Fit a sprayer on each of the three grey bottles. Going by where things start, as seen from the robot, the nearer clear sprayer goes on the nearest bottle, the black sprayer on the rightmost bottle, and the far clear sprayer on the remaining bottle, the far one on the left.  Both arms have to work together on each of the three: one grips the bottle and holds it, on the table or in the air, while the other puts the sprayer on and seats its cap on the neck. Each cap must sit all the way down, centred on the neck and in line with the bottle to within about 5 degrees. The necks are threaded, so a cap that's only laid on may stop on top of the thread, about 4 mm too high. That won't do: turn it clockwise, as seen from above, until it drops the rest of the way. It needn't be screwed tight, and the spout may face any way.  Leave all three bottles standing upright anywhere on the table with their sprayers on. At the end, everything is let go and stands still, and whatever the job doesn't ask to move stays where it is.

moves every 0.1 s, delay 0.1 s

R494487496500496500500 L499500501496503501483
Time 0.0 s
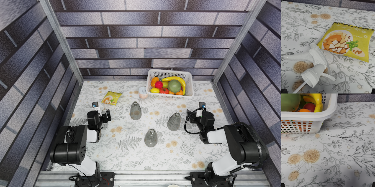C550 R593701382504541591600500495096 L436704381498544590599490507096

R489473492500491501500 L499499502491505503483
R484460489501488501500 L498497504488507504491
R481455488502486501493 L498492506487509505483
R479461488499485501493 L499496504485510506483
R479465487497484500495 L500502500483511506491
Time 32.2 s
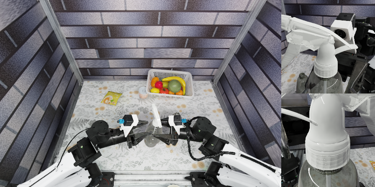C550 R518640322403500522522499597061 L510635317596507529529496404046

R523506512495507496490 L478514517495488501500
R522511511494505495490 L478510515495489500500
R524513512493504494490 L477511514495490500500
R533511517493507495490 L472516518493488500500
R535510515494507496490 L471518516492489501500
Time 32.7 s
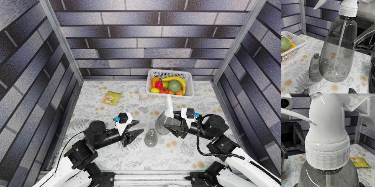C550 R530637331407499538538498593061 L501644324590517541543489410046

R533510512494504496490 L472518513491490501500
R533512511493504496490 L473517511491491502500
R532516511493503497490 L473517509490492502500
R532516509493502498490 L473517508490492503500
R532517508494501498490 L474516507490492503500
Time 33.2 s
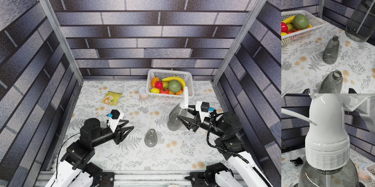C550 R549637342416500555555498584061 L488655331580532551559475423046

R518517502494497498490 L484507503496496502500
R517519503494497499490 L484505504497496502500
R520520505494498499490 L480505507497495503500
R531522513494502499490 L474508512495492504500
R521521508493500500490 L482502508499495504500
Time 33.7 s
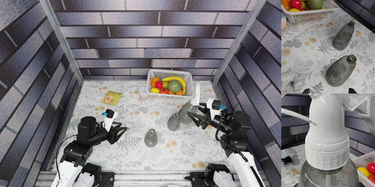C550 R563638347422501562562498578061 L478664333572544553568466435046

R519522507494498500490 L484503507499496504500
R521522509495499500490 L480504508498496505500
R529524514496501500490 L474507513496493506500
R529529517495502501490 L472511514495493507500
R526532517496501501490 L472513512494493507500
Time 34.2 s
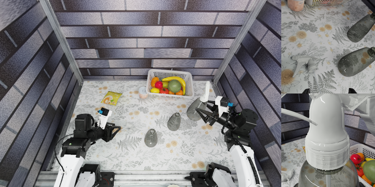C550 R576643354427502568568499573061 L469672336564557552576461448046

R523530516497500501490 L473511512495494507500
R520531517498500501490 L473510512496493508500
R518532518499500500490 L473510513496493508500
R516535519498500501490 L471511514496492509500
R515537520 L471510515495492510500
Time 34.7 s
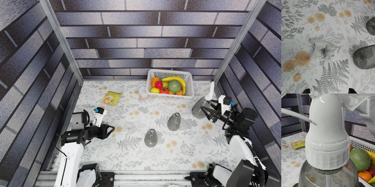C550 R587654363431503572572501569061 L460681338556569547583458464046

R514538520498500501490 L472510515494492511500
R513539521 L472509514494491511500
R507529512 L478504512498493510500
R508528513498500501490 L479502511498493510500
R510529516 L479501512497492510500
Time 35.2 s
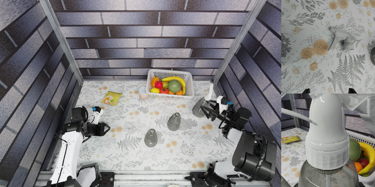C550 R592665372432503573573500568061 L453687340546579540589460477046

R514537521497501502490 L477503513494490510500
R511529516497501502490 L482502511496491508500
R511524516 L483501510495490509500
R512525519500501500490 L483501509494489510500
R514533523498502501490 L483501510492489510500
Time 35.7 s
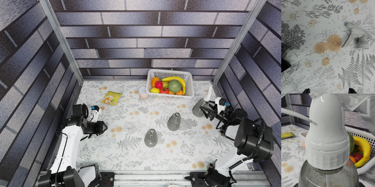C550 R597676379433503574574499567061 L448690342537587533593465489046

R515540522496502503490 L481503510490487511500
R513538520496502502490 L480504510489486511500
R511532516497502502490 L482503509491487510500
R507530510497501502490 L481503508490487511500
R504529505496501502490 L481504508489486511500
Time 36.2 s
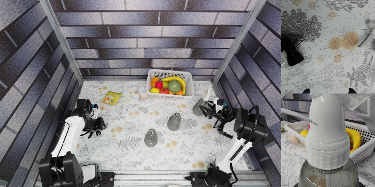C550 R602687386435503576576499565061 L444693343526594521596472505046

R502527502495500503490 L482502508491488510500
R500520501495500503490 L482503507490488510500
R500515500495500503490 L482503506490488510500
R500513500495500503490 L483503507491489510500
R499513500494500503490 L486501505494491509500
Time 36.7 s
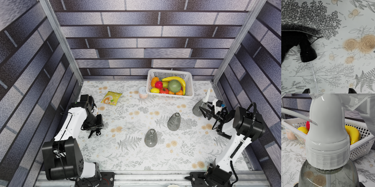C550 R603691387435502576576497565061 L440696345517598508596482521046

R499514500493500504490 L487500504495492509500
R499515499493500504490 L487500504495492509500
R499514499493500504490 L487501505494492509500
R499512499494500503490 L486502505493491509500
R499507500496500502490 L488500505495493508500
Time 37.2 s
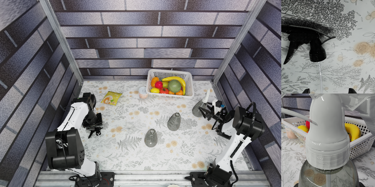C550 R603694387436503576576501564061 L437698346510599497594491532046

R499504499 L490499504498495506500
R499502499 L492497502500497505500
L493496502501498505500
L493496503501499505500
L493497504502499505500
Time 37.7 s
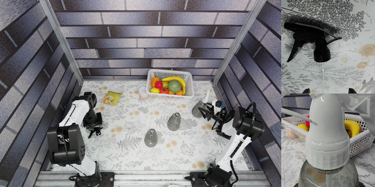C550 R603694387436504576577503564061 L436698346508599494593495535046

L494497504502499504500
L496498503
L498498503
L499499503
L500499502
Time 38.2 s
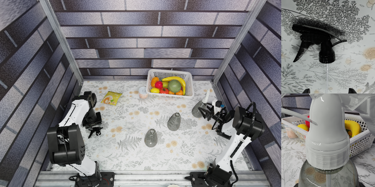C550 R603694387436504576577503564061 L434698346504600494593498536046

L500499502
hold
hold
hold
hold
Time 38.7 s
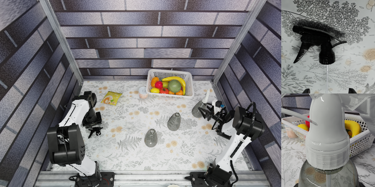C550 R603694387436504576577503564061 L434698347504600495593498536046

hold
R500500500500500500524
R500500500500500500524
R500500500500500501521
hold
hold
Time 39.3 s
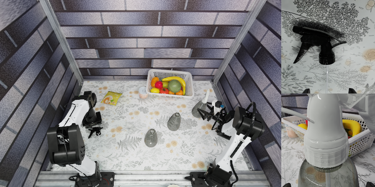C550 R603695387436504576577503564083 L434697347504600495593498536046

R500498501
R509496489500505498500
R517495476499511497500
R520494471499513496500
R513485469502509495500
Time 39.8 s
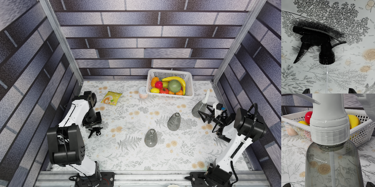C550 R606696380442507581581507558083 L434697347504600495593498536046

R503484468503505495500
R497487469502502496500
R488488469502498496500
R479488469502495496500
R477490471502493496500
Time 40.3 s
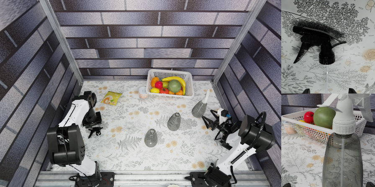C550 R606692369446508584584504554083 L434697347504600495593498536046

R471492474502491497500
R466495478501488498500
R461497478500487499500
R456498482501485498500
R454499485501485498500
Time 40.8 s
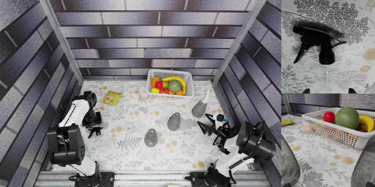C550 R592690359436509576577502564083 L434697347504600495593498536046

R455501488500486498500
R468500492500490498500
R476498493501493497500
R481498494500494497500
R480498492500494497500
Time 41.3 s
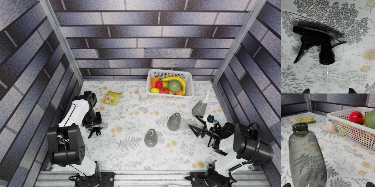C550 R578690356425511565566502576083 L434697347504600495593498536046

R482499493499495497500
R485501494499496498500
R488501494498497498500
R490501495499497498500
R490499495500497498500
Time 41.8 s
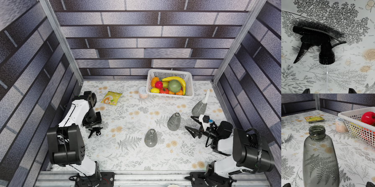C550 R572690354421513560561502579083 L434697347504600495593498536046

R490500495500497498500
R490500495500497498500
R493499497
R496499498
R498499499
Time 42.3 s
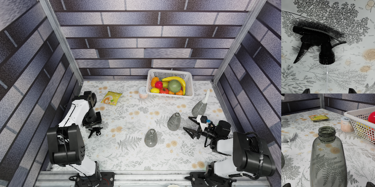C550 R569690352419514557558502581083 L434697347504600495593498536046

R498498499
R498497499
R498497499
R499498499
hold
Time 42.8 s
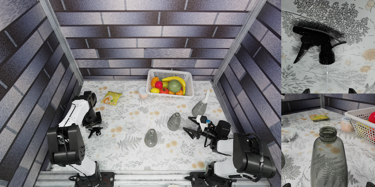C550 R569690352419514557558501581083 L434697347504600495593498536046

hold
hold
hold
R490503508501493502500 L499515500497499499500
R481508516502487504500 L498530500495498499500
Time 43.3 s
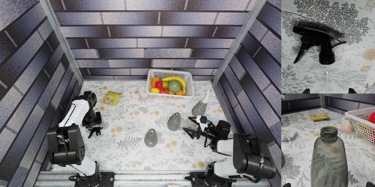C550 R568690352419515556557500582083 L434697347504600496593498536046

R484506516502488504500 L498530500495498499500
R483499517505489504500 L499536499494498499500
R481491516509489504500 L498534501496497500500
R482496513506490504500 L498528500497497500500
R483498510504493503500 L498527499497497500500
